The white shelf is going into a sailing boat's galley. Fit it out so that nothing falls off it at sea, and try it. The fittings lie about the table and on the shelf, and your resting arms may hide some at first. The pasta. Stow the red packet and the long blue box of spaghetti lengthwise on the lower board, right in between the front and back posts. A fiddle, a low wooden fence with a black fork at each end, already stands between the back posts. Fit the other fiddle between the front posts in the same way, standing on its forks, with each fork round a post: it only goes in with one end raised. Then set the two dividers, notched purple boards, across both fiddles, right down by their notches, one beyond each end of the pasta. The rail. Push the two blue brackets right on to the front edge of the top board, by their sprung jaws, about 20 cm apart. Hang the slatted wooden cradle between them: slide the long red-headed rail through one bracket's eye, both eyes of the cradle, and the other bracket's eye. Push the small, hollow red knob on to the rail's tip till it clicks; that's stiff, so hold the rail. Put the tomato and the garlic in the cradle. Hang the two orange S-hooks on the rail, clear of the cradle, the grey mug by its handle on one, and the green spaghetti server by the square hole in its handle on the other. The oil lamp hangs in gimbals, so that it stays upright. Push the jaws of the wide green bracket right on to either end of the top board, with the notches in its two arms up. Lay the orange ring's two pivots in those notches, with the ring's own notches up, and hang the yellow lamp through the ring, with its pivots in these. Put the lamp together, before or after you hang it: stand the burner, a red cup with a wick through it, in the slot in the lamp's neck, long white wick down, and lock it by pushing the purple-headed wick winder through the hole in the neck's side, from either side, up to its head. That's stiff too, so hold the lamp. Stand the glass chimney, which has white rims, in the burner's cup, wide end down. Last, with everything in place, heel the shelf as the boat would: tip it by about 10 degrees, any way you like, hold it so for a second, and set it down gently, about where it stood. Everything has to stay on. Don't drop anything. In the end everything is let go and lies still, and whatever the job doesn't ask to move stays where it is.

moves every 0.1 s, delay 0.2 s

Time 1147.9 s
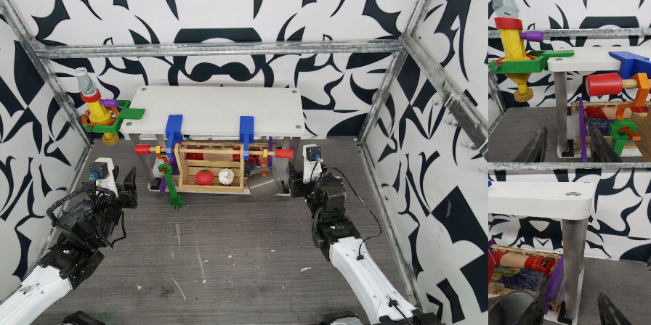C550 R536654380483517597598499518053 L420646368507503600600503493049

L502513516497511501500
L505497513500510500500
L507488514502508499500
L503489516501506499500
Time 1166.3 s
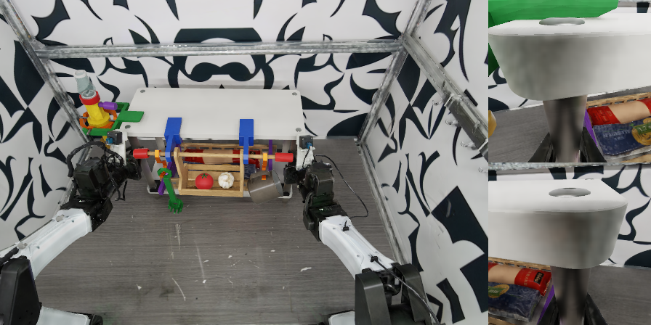C550 R534657392484516597599500516024 L420657396522516596597502477024

R499501507 L500500507
R499501507 L500500507
R499501506 L500500506
R499501505 L500500506
R499501505 L500500506
R499501504 L500500506
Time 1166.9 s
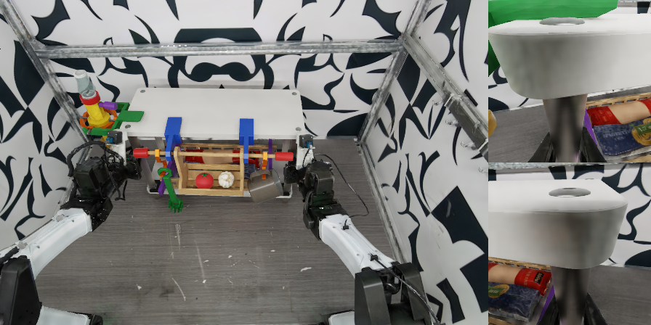C550 R534657393484516597599500517024 L420657397522516596597502477024

R499501504 L500500506
R499501504 L500500506
R499501504 L500500506
R499501504 L500500505
R499501503 L500500504
L500500502
L500500502
L500500502
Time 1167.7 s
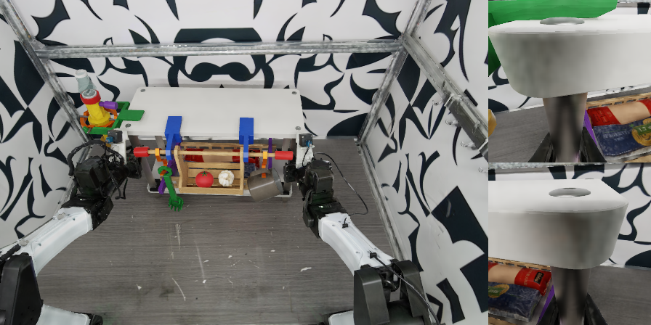C550 R534657394484516597599500517024 L420657397522516596597502477024

L500500502
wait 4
R500501500500500500532 L500500501500500500533
R500501500500500500532 L500500501500500500533
R500500499500500501526 L500499501500500500526
R501493497501501506500 L499493499
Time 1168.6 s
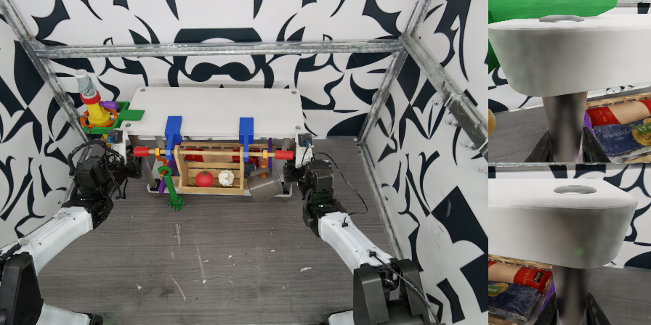C550 R533659394483518597598495518054 L420659398523517596597502476055

R502489497502502508500 L499489498
R503489497501503510500 L499489498
R503489497501503510500 L499489498
R503489497501503511500 L499489498
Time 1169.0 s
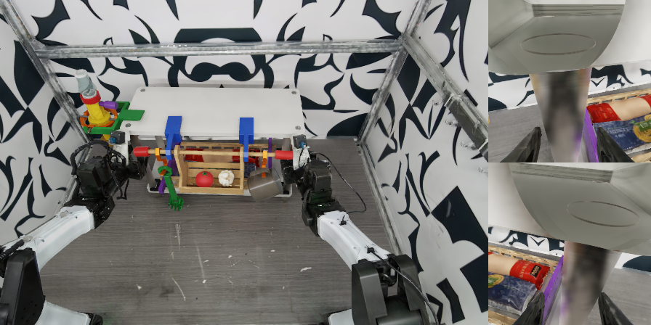C550 R533660394482519596597491520055 L420659398523518596597502476055

R503489497501503511500 L499489498
R503489497501503511500 L499489498
R504489497501504511500 L499490498
R504489497501504511500 L499490498
R504489497501504511500 L499491498
R504488497501504511500 L499491498
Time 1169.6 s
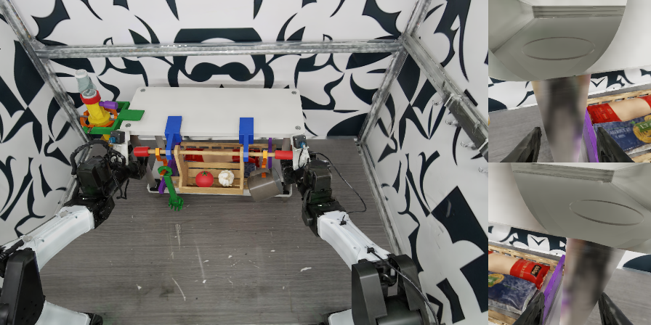C550 R533660394482520596597491521055 L420659399523518596597502476055

R504488497501504511500 L499491498
R504489497501503511500 L499491498
R503489497501503511500 L499491498
R503489497501503511500 L499492498
R504489497501504511500 L499494498
R504489497501504511500 L500497499
R504488497501504511500
R504489497501503511500
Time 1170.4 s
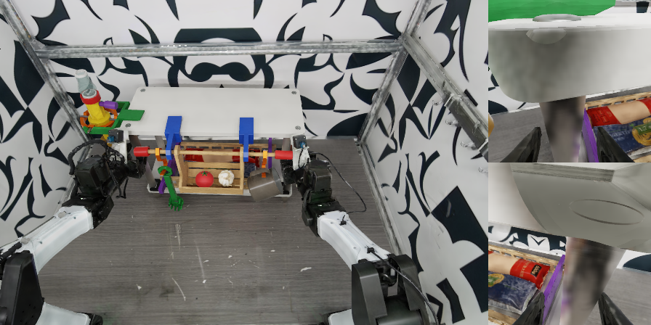C550 R532660394482520596597491521055 L420657398523516596597502476055

R503489497501503511500
R506486483501503511500 L497499485
R509484469501504510500 L493496470
R509485467501504510500 L493498469
R511487463500504510500 L491504465
R512494462498504510500 L490514465494500500500
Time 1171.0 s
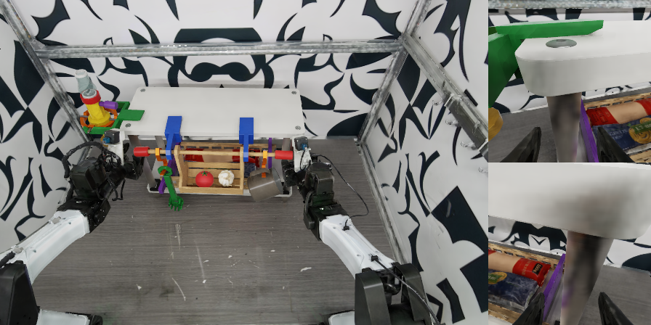C550 R534656389481518597597491520055 L418651392522512597597503477055

R511501464496503510500 L491522468491500500500
R518505465490506509500 L487524468485498501500
R526510468483508509500 L482528468479496501500
R524514474483508509500 L484533474479496501500
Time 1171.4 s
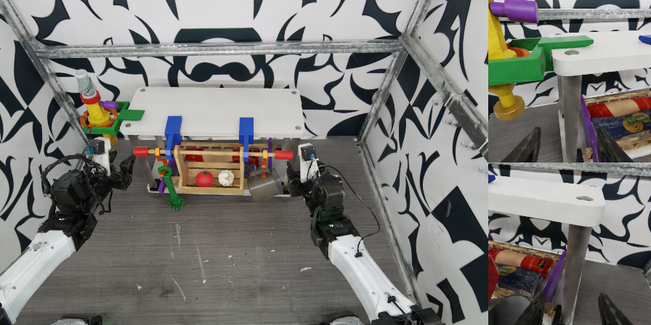C550 R536653379482517597598491520055 L414648382521512597598502479055

R526515474480509509500 L482534473476494501500
R526515472478509509500 L480533472474493501500
R532515468475511508500 L474532467471491501500
R533515464474511508500 L471531463470490502500
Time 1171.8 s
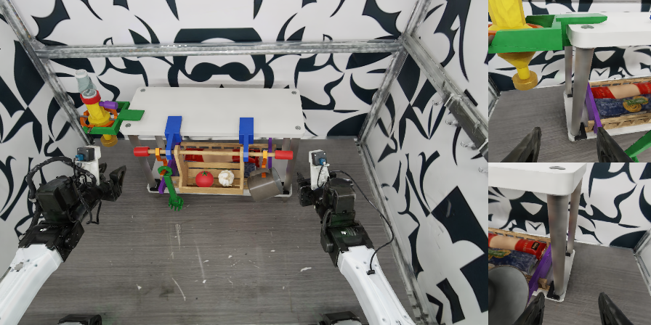C550 R544658372489535593599493515055 L409653373515530594599499484055

R520514471480508508500 L480530472476494502500
R519517469479508508500 L481534470474494502500
R521519467478509507500 L479536467472493502500
R526515466477511506500 L475532464472492502500
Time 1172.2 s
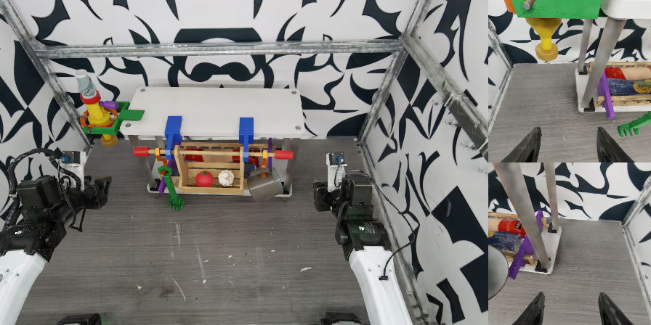C550 R553661365495553584600496509055 L401656364507548587600497494055

R524515468478511506500 L477529466473493502500
R518517471480509506500 L481530469475495502500
R510515477485507506500 L489528478480497501500
R508512479488507506500 L491526481482498501500
